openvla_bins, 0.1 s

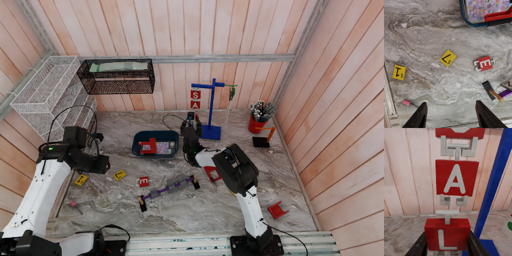R 5 -45 958, 10 -75 65, 99 5 -10, 45. L -366 152 767, 5 32 95, 99 8 -8, 60. Camera 893, 0 -64 -77

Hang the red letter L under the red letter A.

128 126 129 128 127 128 112 128 128 128 128 128 128 169
